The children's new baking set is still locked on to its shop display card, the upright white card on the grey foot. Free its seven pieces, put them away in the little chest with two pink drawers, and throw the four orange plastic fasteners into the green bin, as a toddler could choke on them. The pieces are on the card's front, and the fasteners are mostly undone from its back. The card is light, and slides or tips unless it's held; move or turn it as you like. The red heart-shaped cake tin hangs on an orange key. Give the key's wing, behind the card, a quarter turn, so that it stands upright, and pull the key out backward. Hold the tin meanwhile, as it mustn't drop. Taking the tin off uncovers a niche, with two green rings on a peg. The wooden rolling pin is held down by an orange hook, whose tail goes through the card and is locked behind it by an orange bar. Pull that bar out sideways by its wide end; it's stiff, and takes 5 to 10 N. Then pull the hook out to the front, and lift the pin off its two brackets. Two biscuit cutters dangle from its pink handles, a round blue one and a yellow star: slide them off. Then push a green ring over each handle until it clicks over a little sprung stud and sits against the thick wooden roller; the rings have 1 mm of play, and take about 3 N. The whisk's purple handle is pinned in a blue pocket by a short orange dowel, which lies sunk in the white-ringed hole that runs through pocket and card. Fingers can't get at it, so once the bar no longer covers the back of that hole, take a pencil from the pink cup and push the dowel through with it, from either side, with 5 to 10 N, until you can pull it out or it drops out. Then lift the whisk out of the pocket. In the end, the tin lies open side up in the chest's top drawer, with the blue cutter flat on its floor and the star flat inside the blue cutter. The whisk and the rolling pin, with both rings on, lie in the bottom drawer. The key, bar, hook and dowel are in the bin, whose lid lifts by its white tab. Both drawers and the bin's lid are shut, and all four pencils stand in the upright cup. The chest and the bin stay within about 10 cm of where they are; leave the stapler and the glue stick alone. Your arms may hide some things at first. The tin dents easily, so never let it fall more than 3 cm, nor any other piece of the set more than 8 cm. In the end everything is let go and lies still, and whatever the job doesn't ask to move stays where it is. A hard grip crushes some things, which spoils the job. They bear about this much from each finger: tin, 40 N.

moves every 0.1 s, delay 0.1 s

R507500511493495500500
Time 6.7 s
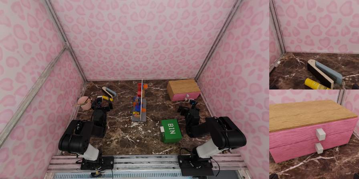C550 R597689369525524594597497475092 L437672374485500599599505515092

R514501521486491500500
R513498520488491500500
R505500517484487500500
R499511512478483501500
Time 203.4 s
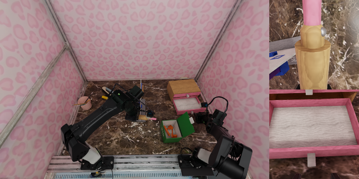C550 R611694353495562578600500506037 L500659329530595510478517404027

R494469497498495484500 L514509484483484491490
R496464505501496478500 L514509483481483491490
R493466510503495475510 L514507485481483491490
R495466511504497475510 L513506486481483491490
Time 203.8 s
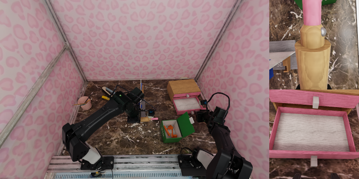C550 R608683352499560580599487511040 L503662325535594501493504400027

R500473509503499479506 L510504490485487493490
R499467510506500480500 L510503490486488493490
R497463510507499480500 L509503492486487493490
R494462510508498481500 L508503493486488494490
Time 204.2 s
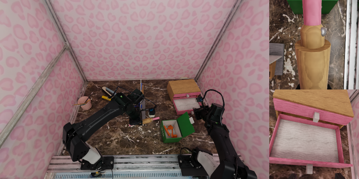C550 R605675355506556583594470514047 L505664322540591493505490401027

R493456510510498482500 L507502493486488494490
R491455508511498483500 L508501493486488493490
R488454508512498483500 L508503493486488493490
R486452506513498484500 L508503492486488493490
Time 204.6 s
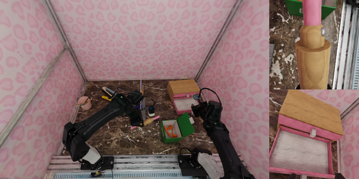C550 R600664357509547588588455515047 L507666320545588486516477404027

R486451505514498485500 L509501492486488493490
R486449504515498486500 L510500492486488493490
R492458504512499489500 L508497494490491494490
R490456503513499490500 L508498492490491494490
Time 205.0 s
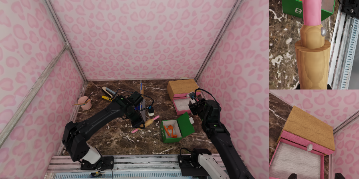C550 R592653357507536593582445515047 L509668318549585480525465410027

R487454501514498490500 L508499490489490494490
R481448499516496490500 L509502488487489494490
R488454500515498492500 L508500491490492495490
R488453499515498493500 L507497495494495495490
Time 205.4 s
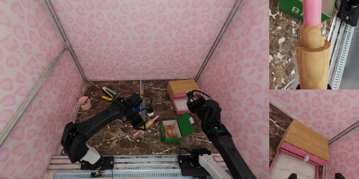C550 R586644356504527596577438514047 L510670315553581477533455417027

R485454497515497493500 L506495497497498495490
R479448494517495493500 L504495497498499496490
R486454496515497494500 L503496496498500497490
R487454494515498495500 L502496496
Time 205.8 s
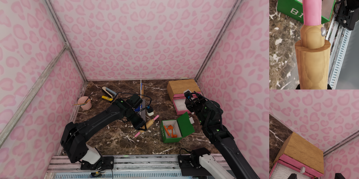C550 R580635354497517599573433513047 L511670315556580477534452419027

R485454492515497495500 L502497497
R478450488517495495500 L501498498
R486458491514497496500
R486457489515497497500
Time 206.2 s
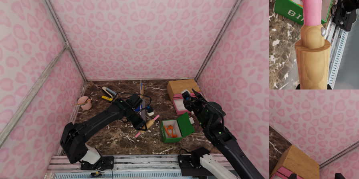C550 R572626351489507599570430512047 L512669315558578476533450420027

R485456487515496497500
R477452482517493497500
R485460487514496498500
R485462486513496498500
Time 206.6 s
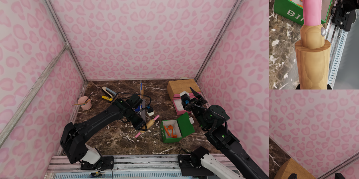C550 R565617346480496598567427511047 L512669314558578475533450420027

R482463484513495498500
R474460479514492497500
R484465484512496498500
R484471485512497497500
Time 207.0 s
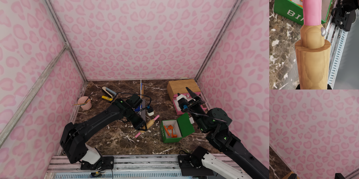C550 R556611340468489594564424513047 L512669314558578475533450420027

R479477483511496496500
R470479479511492494500
R468489481509493491500
R469499485507496488500
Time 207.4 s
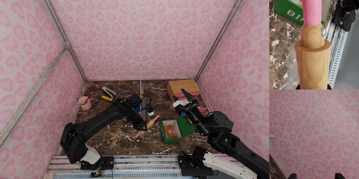C550 R547606333456483588559420514047 L512669314558578475533450420027

R468507486506496487500
R469517488505498485500
R471524489504499483500
R474525490504500483500
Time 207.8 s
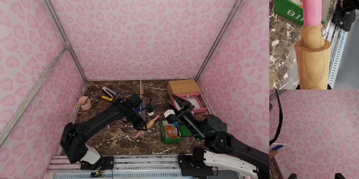C550 R536610327445486582546413516047 L512669314558578475533450420027

R477528490504501482500
R479530490505502481500
R482528492505503483500
R485531492505503482500
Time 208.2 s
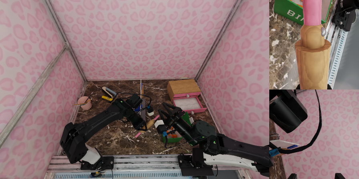C550 R528620322439496579528405516047 L512669314558578475533450420027

R487533492506504481500
R490528492505503484500
R492530492506504482500
R493533492507504481500
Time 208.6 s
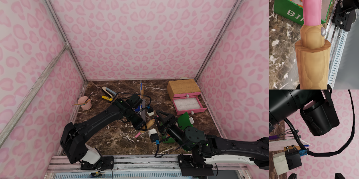C550 R523631318438505579510401514047 L512669314558578475533450420027

R495530494506504483500
R498532494507504481500
R500533494508504480500
R501528494507504482500
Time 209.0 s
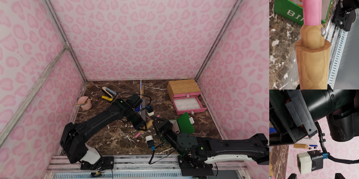C550 R520642315440512579493401510047 L512669314558578475533450420027

R503530495508504481500
R505526497508504482500
R505526496509504483500
R504520498507504486500
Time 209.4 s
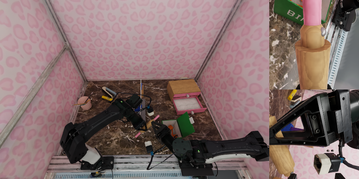C550 R521651313443517580477403505047 L512669314558578475533450420027

R504516498507504487500
R505512500507504489500
R505513499507503489500
R505514499506503489500
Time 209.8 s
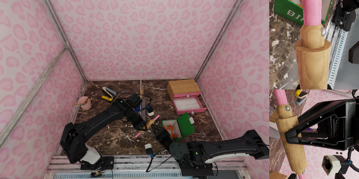C550 R521656312445520581468405501047 L512669314558578475533450420027

R504512499506503490500
R504511499506503490500
R505512499506503490500
R505510499505503491500
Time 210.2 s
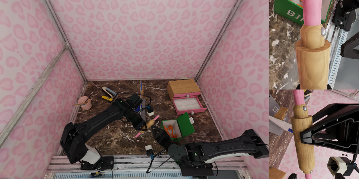C550 R522659311447521582461408499047 L512669314558578475533450420027

R504507500505502493500
R503504501504502494500
R502503501504502495500
R502501501503502496500
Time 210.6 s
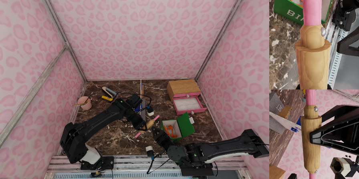C550 R523661311448522583458409497047 L512669314558578475533450420027

R502501501503502496500
R501501500503502497500
R501500500502501498500
hold
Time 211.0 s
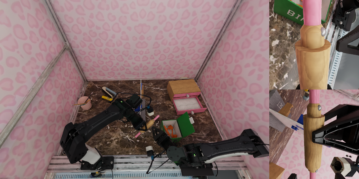C550 R523661311450521584455411496047 L512669314558578475533450420027

hold
hold
hold
R495503508499500502500
R491506514497500504500
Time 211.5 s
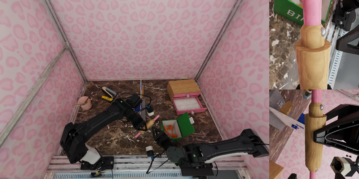C550 R523661311450521584454411495047 L512669314558578475533450420027

R488508516496499504500
R488506510497497504500
R487503507498496504500
R487502507498496504500
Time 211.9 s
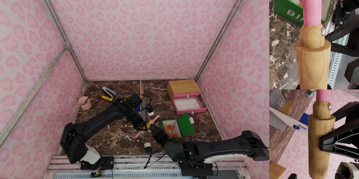C550 R522663316452522585455411498047 L512669314558578475533450420027

R488502508498497503500
R489502507499497503500
R490501506499497503500
R490501507499497503500
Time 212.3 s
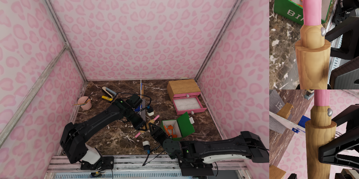C550 R520664319451522584456410498047 L512669314558578475533450420027

R490501507499497502500
R492501505499497502500
R493500502499497502500
R494499500499498502500
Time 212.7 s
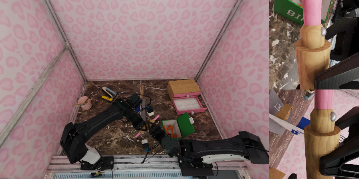C550 R518665321451522584456410498047 L512669314558578475533450420027

R495499500
R496500501
R496499501
R497498501
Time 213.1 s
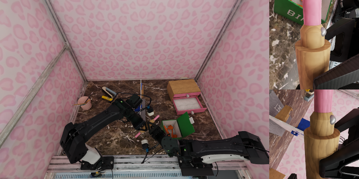C550 R518665321450523584457410498047 L512669314558578475533450420027

R497498500
R498498500
R499498500
R499498500
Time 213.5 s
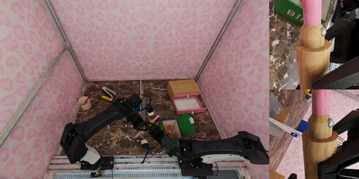C550 R517665321449523583457410498047 L512669314558578475533450420027

hold
hold
hold
hold
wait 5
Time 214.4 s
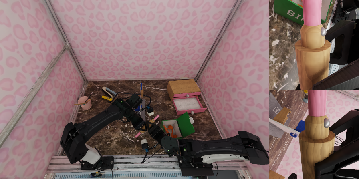C550 R517665321449522583458409498047 L512669314558578475533450420027

hold
R501500500500500500470
R501500500500500500470
R501500500500500500484
R501500500500500500491
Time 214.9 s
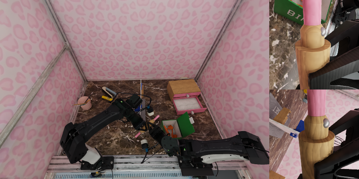C550 R517665321449522583458409498027 L512669314557578475533450420027

R501500500500500500491
R501500500500500500491
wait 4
L500500500500500500522
L500500500500500500522
L500500500500500500515
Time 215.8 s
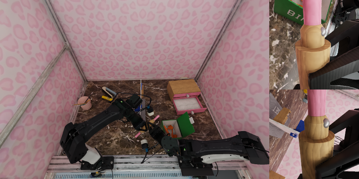C550 R517665321449522583458409498027 L511669314557578475533450420040

hold
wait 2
L491488503
L482476507
L484476506
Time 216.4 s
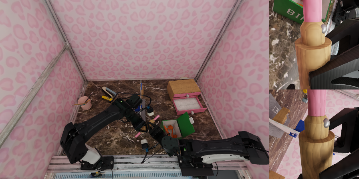C550 R517664321449522583458409498027 L511668315557578475533450420048

L480471507
L476470502
L480474501
R510500512500504500490 L485475505500500494500
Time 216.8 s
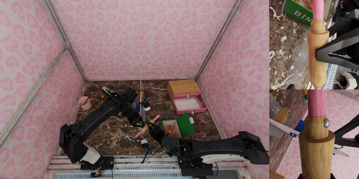C550 R517665321449522583458409498027 L505660319557579478535452419048

R520500523500509500490 L489479506502500490500
R527499530499511500490 L491475512504499487500
R527499530499511500490 L493471518507499484500
R525498531499510501490 L496469521509499483500
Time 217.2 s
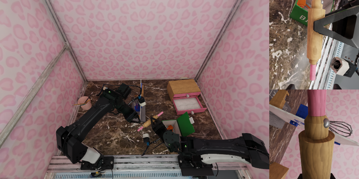C550 R524663329458521588460408503027 L501655323563576481534452419048

R522498530499509501490 L498469523510499483500
R520493531499508503490 L499469527512499483500
R517488531500507505490 L500469531513498482500
R514483531501506506490 L500470533513498483500
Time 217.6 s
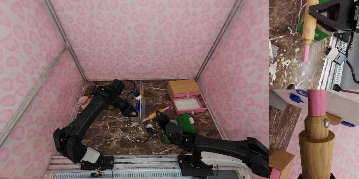C550 R534663340472522593462408511027 L498649331572569490531455417048

R509475532502504508490 L499472537514498483500
R506471533503503509490 L499472540515499483500
R504470533504502509490 L499476542514499484500
R501468534505500510490 L499481545514500485500
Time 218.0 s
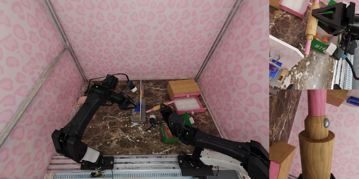C550 R541659351481521596469406514027 L496643342581559502530461413048

R499466534506499511490 L499483547515500485500
R497464534507498511490 L498483548515500485500
R493461533507495511490 L498486549516502486500
R490458533508493512490 L498489549517503486500
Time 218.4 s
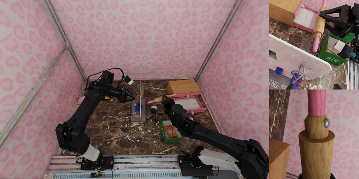C550 R545652362484518597476404513027 L494641356586549510529468410048

R488457532508491512490 L497492548517504486500
R480457529508488512490 L498499545517505486500
R473457526507485511490 L499504544517507486500
R469458523507483511490 L500507542517508487500
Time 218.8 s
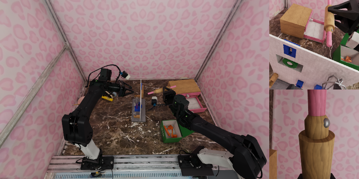C550 R544642372478512597484402508027 L493642370591539515525476406048

R464461516506481510490 L502516536517511487500
R462466509505481509490 L504520530517512487500
R461470504504481508490 L505519524516512487500
R470477502503485506490 L504512515513510490500
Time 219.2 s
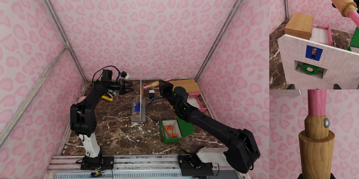C550 R536633378464506593492400503027 L494651381595528511516484403048

R473483499501487505490 L503512508511509491500
R475487497500488504490 L503512503509509492500
R475489497500489503490 L503515502507508492500
R477490497500490502490 L503518501504508493500
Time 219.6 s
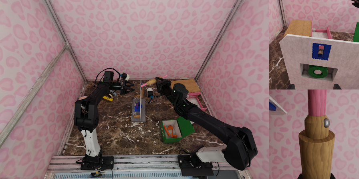C550 R530628378454503589496400501027 L495655384598521506508493401048

R478492497500491502490 L503518499503507494500
R480493497500492502490 L502514499502506495500
R481494497500493502490 L502512498502506495500
R482494497500493502490 L502512498502505495500
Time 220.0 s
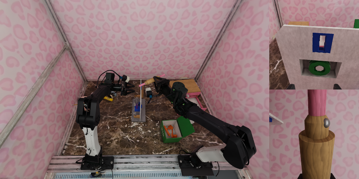C550 R527626378449502586497400501027 L496659385598517502503496400048

R482493497500493502490 L502513499501505495500
R483493497500493502490 L502512499501505496500
R485494498500494501490 L501510499500504497500
R487495498500495501490 L501507498499503497500
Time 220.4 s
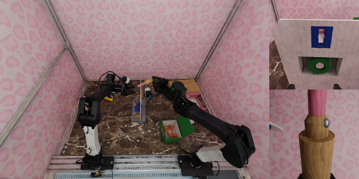C550 R525625377446502584498400502027 L496662385599515500501498400048

R489496499500496501490 L500502498499503497500
R490496499500497501490 L500501498499502497500
R490496499501497501490 L500501498499502497500
R490496499501497501490 L500502498499502498500
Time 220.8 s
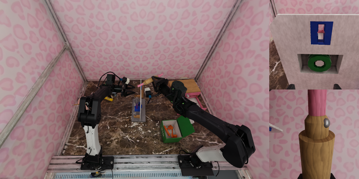C550 R524625377445503584498400502027 L496663385599515500500499400048

R492496499 L500503498498502498500
R495496499 L500504499
R498496499 L500504499
R499497500 L500502500
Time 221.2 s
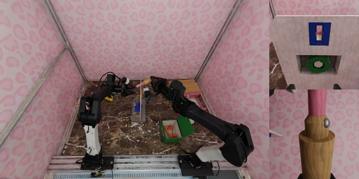C550 R522625377443503582498400502027 L497663385599513498498499400048

R500498500
R500498500
R500498500
hold
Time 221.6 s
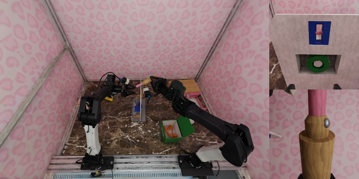C550 R522625377443503582499400502027 L497663385599512497498498400048

hold
hold
hold
hold
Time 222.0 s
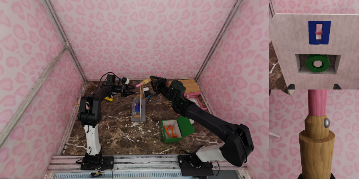C550 R521624377443502582499400501027 L497663385599512497498498400048

hold
L507501499
L512501498
L516502497501501500500
L517500497
L514498499503500501500
